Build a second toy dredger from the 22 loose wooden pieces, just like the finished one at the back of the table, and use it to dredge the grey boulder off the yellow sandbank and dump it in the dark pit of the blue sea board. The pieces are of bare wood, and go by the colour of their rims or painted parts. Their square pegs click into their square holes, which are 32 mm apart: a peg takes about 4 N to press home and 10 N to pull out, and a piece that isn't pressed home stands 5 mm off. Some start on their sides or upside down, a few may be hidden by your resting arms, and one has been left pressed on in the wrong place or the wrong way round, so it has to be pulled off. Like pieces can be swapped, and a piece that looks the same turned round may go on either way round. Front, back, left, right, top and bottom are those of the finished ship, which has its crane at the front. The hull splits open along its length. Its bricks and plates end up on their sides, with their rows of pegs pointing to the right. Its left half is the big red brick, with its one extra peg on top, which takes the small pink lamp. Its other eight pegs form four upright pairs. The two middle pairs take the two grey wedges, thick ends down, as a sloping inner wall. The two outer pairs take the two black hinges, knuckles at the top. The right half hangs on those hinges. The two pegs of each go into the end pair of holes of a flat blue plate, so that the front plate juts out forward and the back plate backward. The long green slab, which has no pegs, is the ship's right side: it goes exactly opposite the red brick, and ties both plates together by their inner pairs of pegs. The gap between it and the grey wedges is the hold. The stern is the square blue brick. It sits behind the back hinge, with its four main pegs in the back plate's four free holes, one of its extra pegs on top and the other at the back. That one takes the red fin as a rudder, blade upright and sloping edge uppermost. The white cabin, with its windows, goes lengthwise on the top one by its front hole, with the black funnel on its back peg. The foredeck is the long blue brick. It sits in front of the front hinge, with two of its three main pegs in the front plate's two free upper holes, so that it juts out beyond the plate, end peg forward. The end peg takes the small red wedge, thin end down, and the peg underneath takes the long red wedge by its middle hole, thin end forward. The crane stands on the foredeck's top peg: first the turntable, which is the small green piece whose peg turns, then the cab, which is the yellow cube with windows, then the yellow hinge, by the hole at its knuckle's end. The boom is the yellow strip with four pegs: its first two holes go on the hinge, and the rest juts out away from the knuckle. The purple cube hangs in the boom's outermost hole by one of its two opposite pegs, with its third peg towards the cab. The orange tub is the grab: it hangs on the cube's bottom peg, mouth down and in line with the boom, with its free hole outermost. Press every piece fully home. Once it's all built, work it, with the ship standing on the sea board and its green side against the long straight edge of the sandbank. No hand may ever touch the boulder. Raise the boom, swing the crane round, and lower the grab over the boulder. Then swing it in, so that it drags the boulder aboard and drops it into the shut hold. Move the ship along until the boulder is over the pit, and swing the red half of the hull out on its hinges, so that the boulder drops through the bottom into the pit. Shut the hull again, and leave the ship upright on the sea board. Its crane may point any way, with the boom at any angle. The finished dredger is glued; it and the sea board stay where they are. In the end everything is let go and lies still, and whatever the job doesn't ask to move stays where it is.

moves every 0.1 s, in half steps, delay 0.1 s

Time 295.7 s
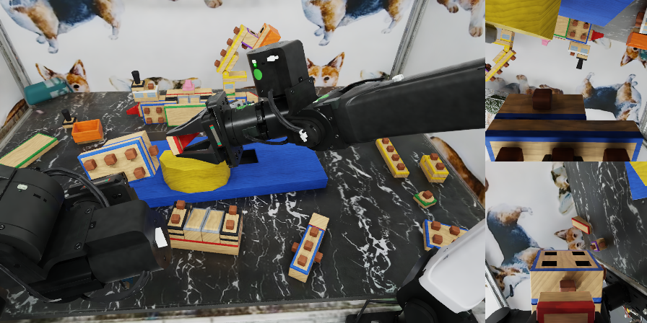C541 R472577349405532506529592474031 L454583336492529595404522486013

hold
hold
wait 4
R491502497499500501490
R486504497497500503490
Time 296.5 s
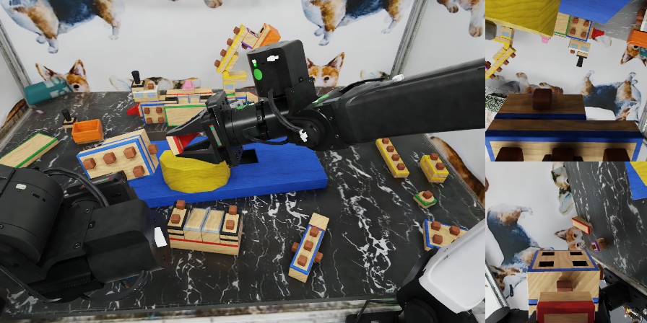C541 R472577349405531506529592474031 L454583336492529596404523486013

R482506496
R480512500494502503490
R485518505493504502490
R485522507493506499490
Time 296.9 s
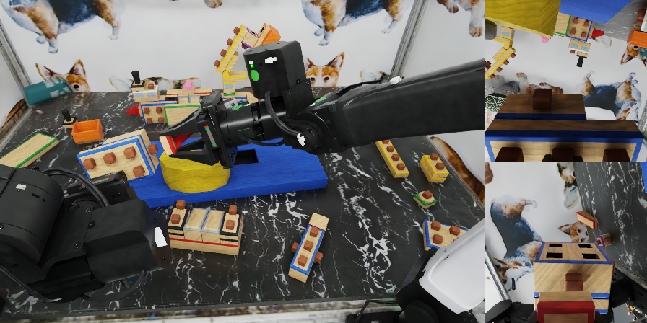C541 R469575347404528504526594476031 L454583336492528596404523486013

R485522510493506499490
R483518512494506497490
R489518514494508497490
R492514514494508497490
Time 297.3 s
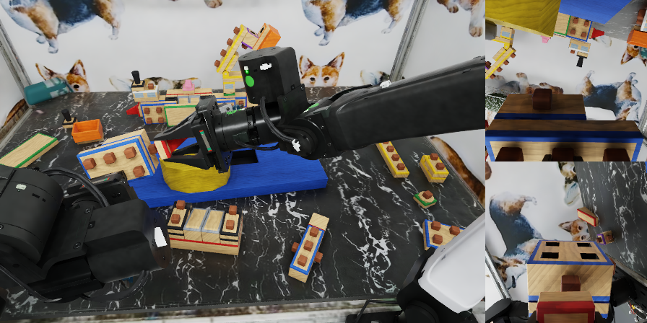C541 R467577346404528503526593476031 L454583336492528596404523486013

R495512514494508497490
R495512514494506497490
R496514513494506497490
R496514513494506497490
R496514516496506496490
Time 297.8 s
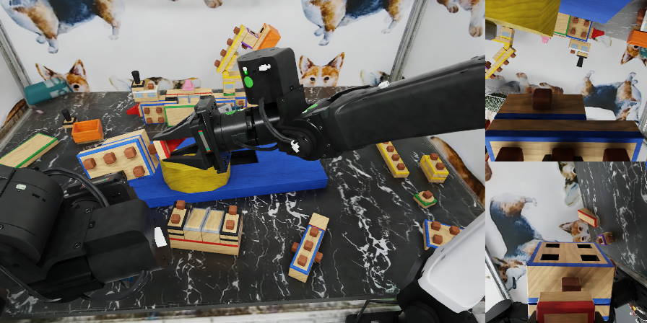C541 R467576346404527503526594476031 L454583336492528596404523486013

R496516513496506496490
R496516513496506496490
R496516513494506494490
R496516513496506496490
R496516513494506494490
R496516513496506496490
R496516513496506496490
R496516513496506496490
R496516513494506494490
R496516513494506494490
R497512511494506497490
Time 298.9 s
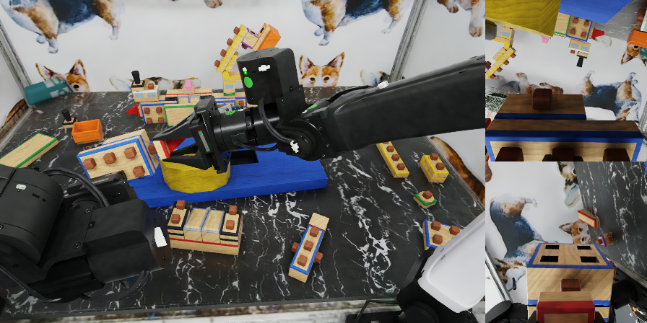C541 R467577347404528504526593475031 L454583336492528596404523486013

R496510510494504497490
R497510509494504497490
R497508509496504499490
R497508509497504497490
R497508509
R497508509497504497490
R497508509
R497508511497504497490
R497508511497506497490
R497506511497506497490
R497506511497504497490
